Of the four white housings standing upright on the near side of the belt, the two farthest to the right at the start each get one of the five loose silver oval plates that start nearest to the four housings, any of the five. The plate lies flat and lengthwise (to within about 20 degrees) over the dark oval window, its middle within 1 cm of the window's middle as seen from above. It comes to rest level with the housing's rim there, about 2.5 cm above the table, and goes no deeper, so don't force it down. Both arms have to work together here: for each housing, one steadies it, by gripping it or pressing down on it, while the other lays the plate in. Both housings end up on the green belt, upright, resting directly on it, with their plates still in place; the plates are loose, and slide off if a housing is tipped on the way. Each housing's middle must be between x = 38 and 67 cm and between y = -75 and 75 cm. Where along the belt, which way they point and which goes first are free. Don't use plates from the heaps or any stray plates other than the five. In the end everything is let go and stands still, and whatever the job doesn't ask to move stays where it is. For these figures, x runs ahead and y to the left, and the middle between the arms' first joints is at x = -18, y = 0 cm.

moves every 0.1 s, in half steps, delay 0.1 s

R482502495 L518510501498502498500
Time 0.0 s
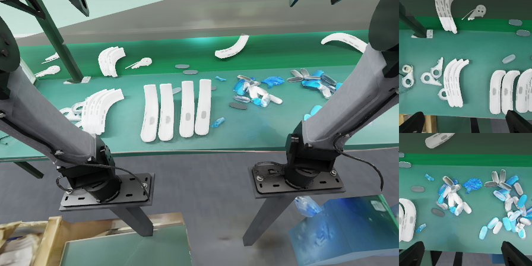C550 R563538376498588547600501503092 L425537373498589546600500506092

R464504490 L536520502498504498500
R441510483504500498500 L560532503496506498500
R431508474508504498500 L570532504500506500500
R432502470512508499500 L572524504504504502500
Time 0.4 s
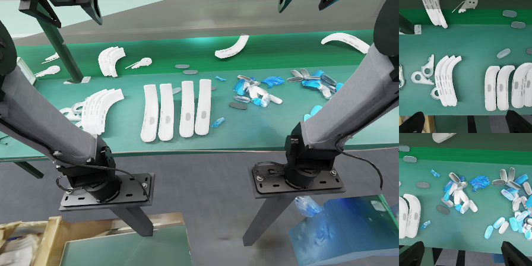C550 R555541375495590544600501508092 L432543373502591541600498500092

R439504473518510499500 L568520504506500502500
R443514475520512501500 L566520508506498502500
R445522475520512501500 L566524508506498502500
R466508490518512501500 L544514508506494500500
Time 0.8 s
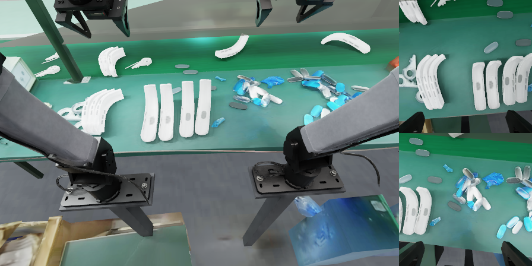C550 R542545368494588547599500511092 L446549373505592538600498493092

R470512492522512501491 L544514508506494500500
R468522490526510501491 L549516511506496500500
R457534478528504502495 L566528510504500502500
R471514488526506503500 L548520509
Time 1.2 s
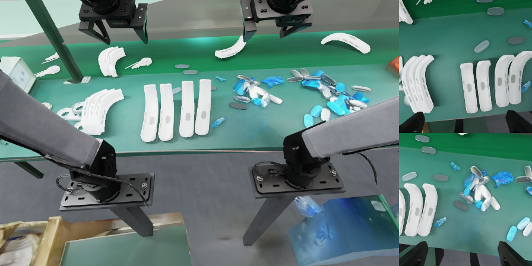C550 R534552363494585552599499513084 L456554373506592538599498490092

R476512495530508506495 L547524515502496502500
R472520494530508508495 L553528517500498502500
R463536482532504508500 L567538516500500502500
R472516492528506508500 L551530511
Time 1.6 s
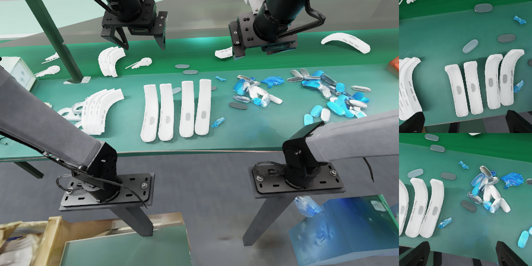C550 R528559358491581558598498517079 L466558374507593536599498486092

R474514497530508510495 L547530513500498502500
R468516496532508510495 L553528515502498502500
R461534484532504510500 L569538514500502502500
R474516493528508510500 L553528511
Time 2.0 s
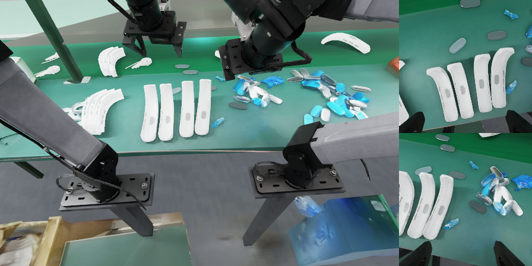C550 R522567354488575565597497522075 L476564374508594534598498483092

R476514497529510514495 L551530513500500502500
R470514494531510516495 L555530513500500502500
R461530482531504514500 L571538514500502504500
R470516490527508514500 L557526513
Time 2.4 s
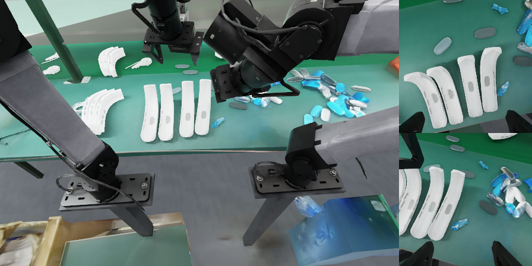C550 R516574349483569571596496526070 L486570374508595531598499479092

R470514496527510516495 L557518517504500500495
R466520492529508516495 L563512519506500498495
R459536482531504514500 L579518520504504498500
R470520490525506513500 L563512519
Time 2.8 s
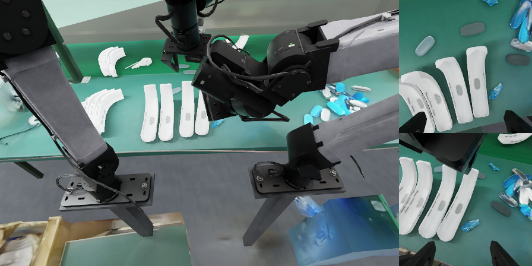C550 R510581345479561576595497529066 L495577374507596528597500475088

R468516494527508518495 L563514519504502498500
R462518490529508520495 L567516520504502498500
R455532480531504518500 L583524521504504498500
R469522488525506515500 L565518516
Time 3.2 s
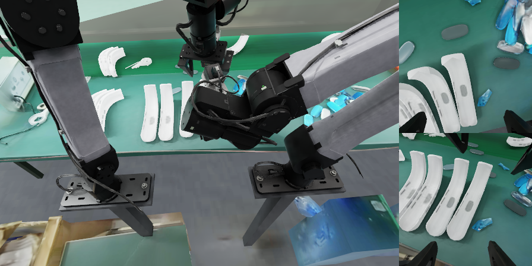C550 R504589341476554581595495532061 L505582375508596526596499472088

R482514501527512520494 L559522517502502500500
R487506509529518524494 L561526519502504500500
R492522508531520520500 L575536520502506500500
R498514508527518516500 L557530513
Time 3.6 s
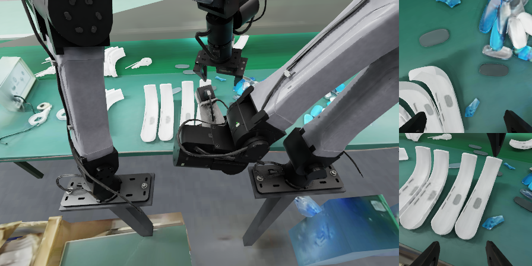C550 R500596339476546586595494529056 L515588376508597524595500468088

R503512512521516515500 L547534513500504500500
R507508516519514515500 L541532516502502498500
R511516517517514511500 L543536518502504498500
R515516515516512507500 L541538512
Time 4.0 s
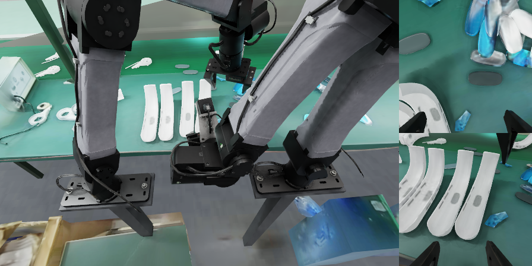C550 R500602339480540590597497523056 L521595377508597523594501465088

R513510513514510507500 L538528510500504498500
R511500513514508505500 L531514512
R511500511512506503500 L528508510
R511502511512506501500 L524508505
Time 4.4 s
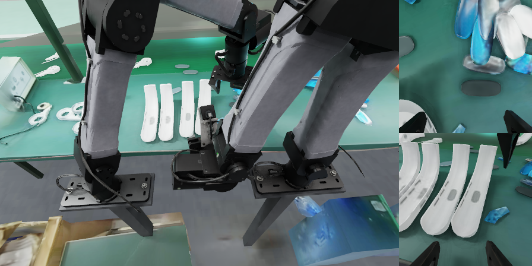C550 R500605340481538591598499520056 L524601378507597522593501464088

R513504511512506499500 L522512501
R513506511512504499500 L522516499
R513504511512504499500 L520520497498502498500
R511504511512504499500 L518522497
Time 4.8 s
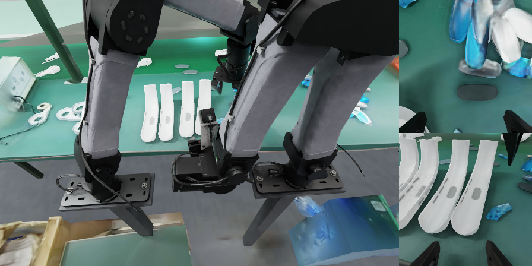C550 R500608340481538591598501520056 L526602378509597523593500463088

R509500511512504497500 L514520497
R511494511512504497500 L512516495
R511490511512504497500 L508512494
R513488511512504497500 L506512492
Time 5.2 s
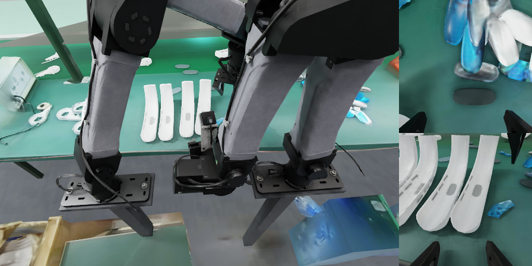C550 R500610340481538591598501520056 L527603379510597523593500463088

R515488511512504495500 L506512494
R515488511512504493500 L506512492
R514490509510504495500 L504510494
R512494507506502494500 L504504496
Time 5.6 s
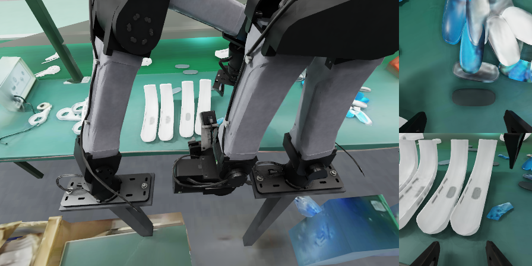C550 R500609341482535592598502519056 L528605378509597523593500463088

R510498505504502494500 L504498500
R508500502 L502496500
R506500500 L502496502
L502496502
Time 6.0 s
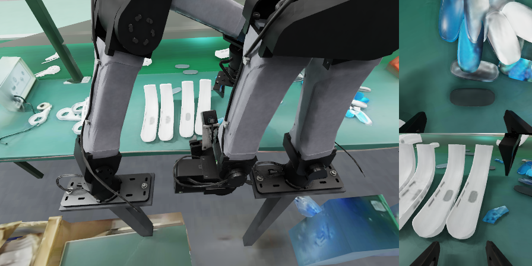C550 R501608341483533593598499518056 L528605378509597522593500463088

L502496502
hold
R496500498
R494500498
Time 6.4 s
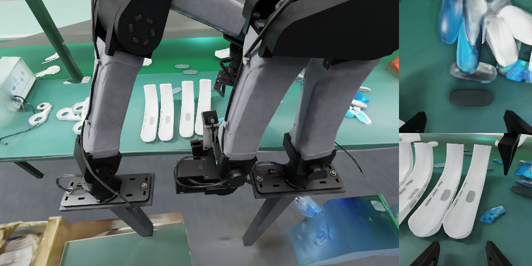C550 R502608341484533593598497518056 L528605378510597522593499463088

R494500498
R494500498
R494500498
R494500498
R491504512498502502500 L504512500500502502500
R493508524 L512522501500504502500
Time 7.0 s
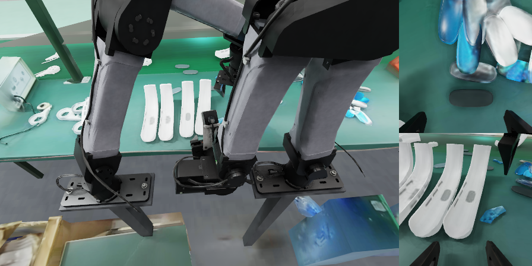C550 R502608341484533593598498517056 L528605378510597522593499463088

R490508530 L514532501
R492508528 L512532501
R491508520 L512524505
R489508513 L514516509504504494500
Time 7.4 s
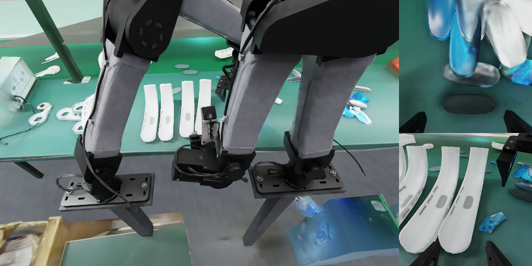C550 R502608346487532594599498514056 L529610377507598520593501462088

R487508513 L510514507504504496500
R491508514 L508518504504504496500
R493508516 L502524502
R493506516 L500526500
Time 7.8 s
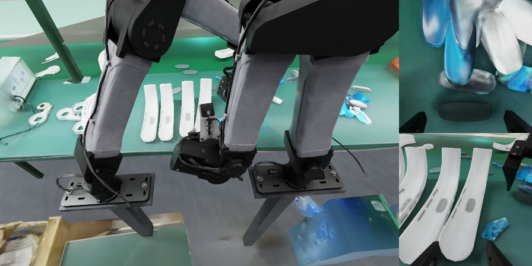C550 R501608349487532594599497514056 L531611378509597522593500462088

R491506510 L496526498
R492504504498496504500 L494522496
R494506500498496504500 L494518496
R496506498 L494516496
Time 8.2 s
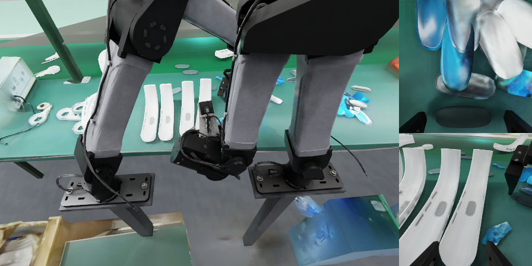C550 R500609350487532594599497514056 L531612379510597522592499462088

R494504498498496504500 L494516496
R496504500498496504500 L494516496
R496504498 L494514496
R498504498 L498508498
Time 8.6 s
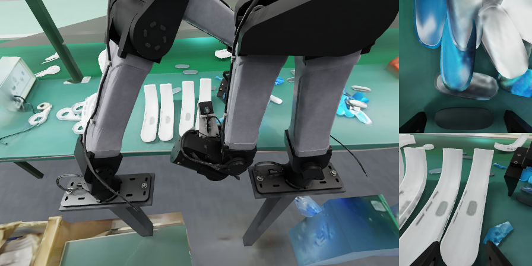C550 R500609350486532594599498515056 L531613378510597522592499462088

L496508498
L496506496
L494506496
L494506496
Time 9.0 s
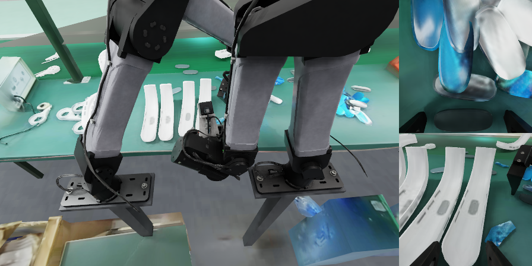C550 R500609350485533593599499516056 L531613379511597523592499461088

L494506496
L494506496
L494506496
L494506496
L494508496
R502500504 L494506496
R502500506 L494506496
R500500508 L494506496
R498500508 L494506496
R496498506 L494506496
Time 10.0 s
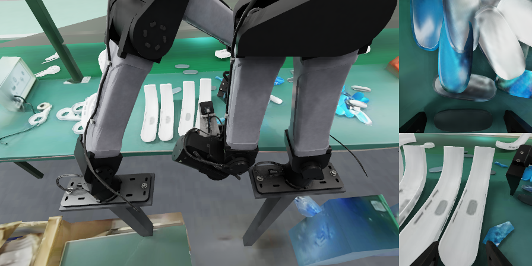C550 R500609351486533593599498516056 L531613379511597523592499461088

R496498504 L494506496
R496498502500500502460 L494508496498500502460
R496498502500500502460 L494506496498500502460
R498498502500500502463 L492506496498500504478
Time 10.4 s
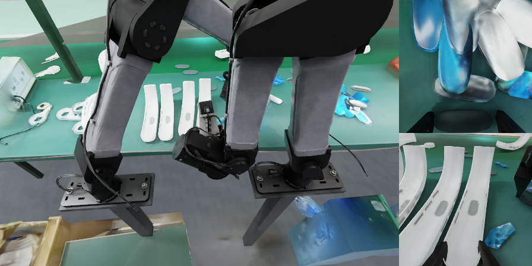C550 R500610351485533593599498516038 L532613379511597523592499461066

R498498502500500502463 L492506494498500504485
R498498502500500502463 L492506494498500504485
L492506494498498504485
R498498500 L491490489496500504490
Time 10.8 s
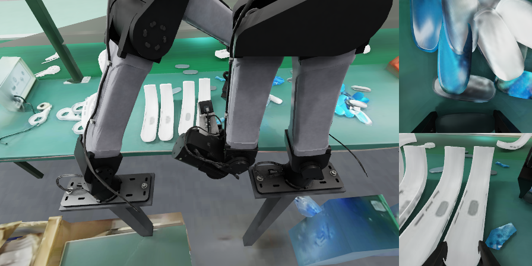C550 R500609351485533593599499516038 L532613379511597523592499460062

L487472483498502504490
L476462461498512502490
L463452436498522502490
L458446424498528502490
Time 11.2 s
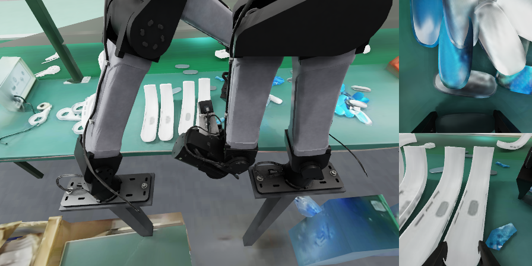C550 R500609351485533593599499516038 L530613376510597522591500458062

L468432434500538496490
L477422447504544492490
L488412471507548488490
L497412490507552488490
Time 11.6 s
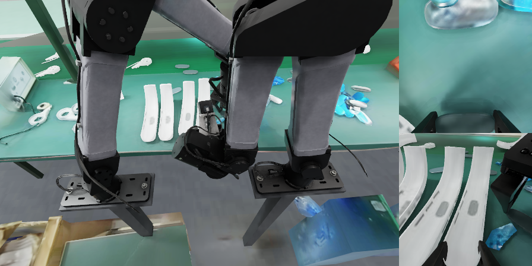C550 R500609351485533593599499516038 L521610364510598517582502443062

L504418506505554488490
L499428510502556492490
L497426522502556492490
L502418534505556490490
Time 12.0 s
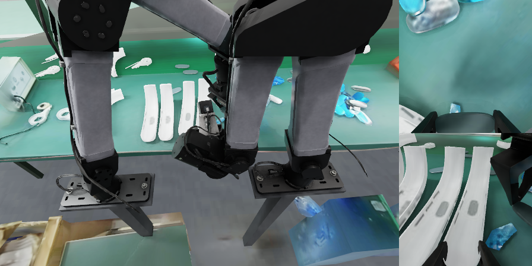C550 R500609351485533593599499516038 L521606362515598513564500423062

L512410545507556486490
L513412547507556486490
L508422540505556490490
L500434536502558494490
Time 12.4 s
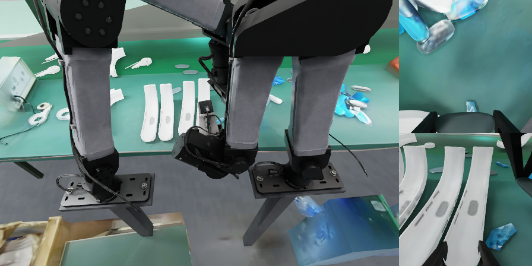C550 R500609351485533593599499516038 L522599367520597509542500409062

L492450528498558496490
L485460523498558498490
L468474508496556496490
L456482498498556496490
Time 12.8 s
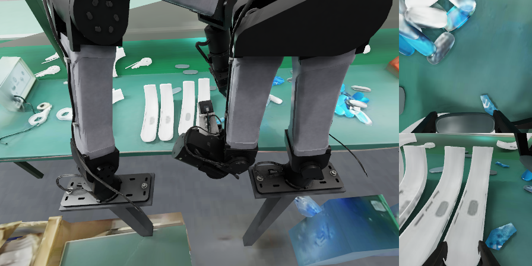C550 R500609351485533593599498516038 L521595371522597503517499401062

L449494483498546494490
L445502473498536494490
L455492474503526490490
L476472493509518484490
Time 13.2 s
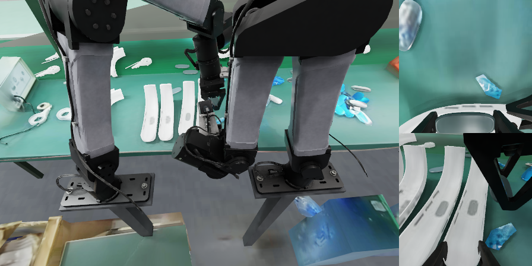C550 R500609351485533593599498516038 L510602366517598492496493400062

L492462506513514481490
L503460516513508481490
L505464518511504483490
L505466520511502483490
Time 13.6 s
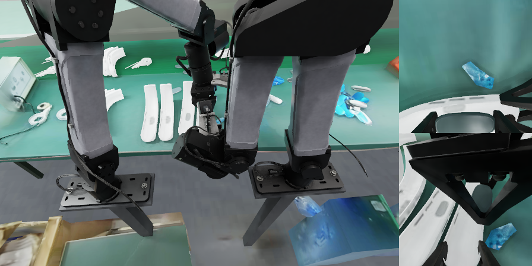C550 R500609351485533593599498516038 L506604363518598491489493401062

L503468520511502485490
L503468520511502485490
L503468520511500485490
L503468520511500485490
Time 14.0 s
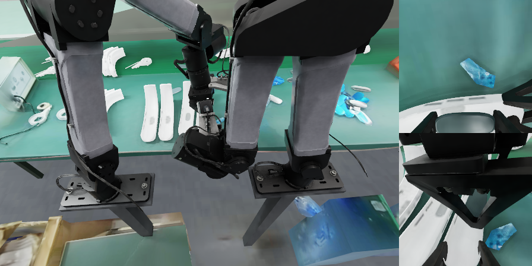C550 R500609351485533593599498516038 L505607363518598491487493401062

L505464520509500484490
L507460520509498486490
L507460520509498486490
L507460520509498488490
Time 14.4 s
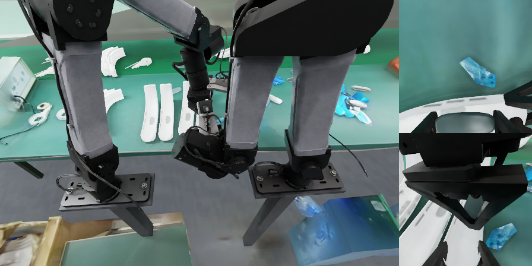C550 R500609351485533593599498516038 L504607363519598491486494401062

L507460520509498488490
L507460520509496488490
L509462519509498488490
L511470513507500490490
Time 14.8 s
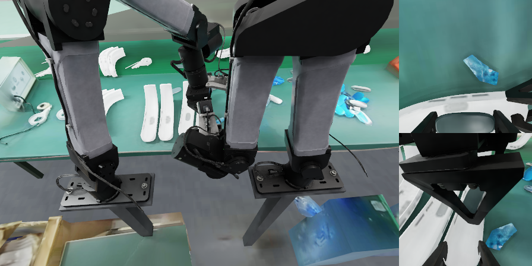C550 R500609351485533593599499516037 L504605365521597493487496401062

L510482507502500494490
L508492506
L508494506
L506496506
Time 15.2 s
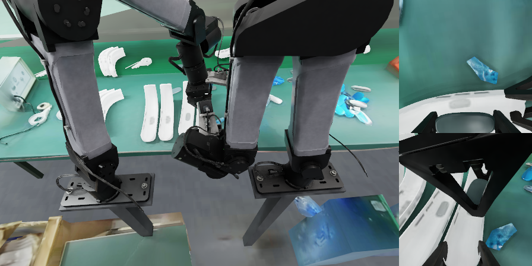C550 R500609351485533593599499516037 L505602365524597494487498401062

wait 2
L498504498
L498504498
L498504498
L496504498
L496506498
L496506496
L496506496
L494512502498496502490
L490518505498492502490
L488522507498490502490
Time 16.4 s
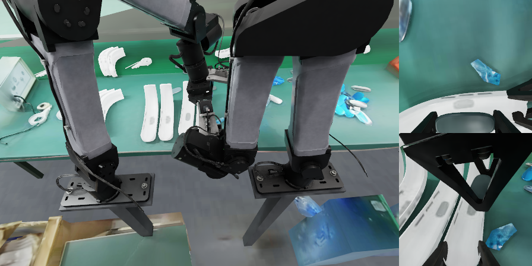C550 R500609351485533593599498516037 L506601367525597495487499401062

L490528507500490502490
L492534504498490502490
L492538500498492502490
L490540499498492502490
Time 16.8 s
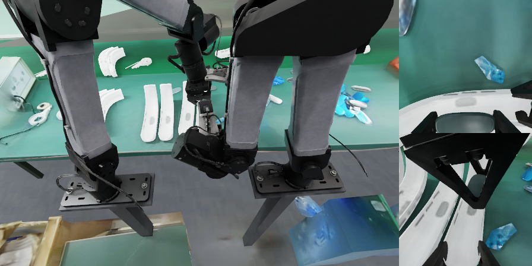C550 R500609351485533593599498516037 L505603368525597496490498401062

L492534500498494502490
L494528500500494502490
L496524500
L496522498
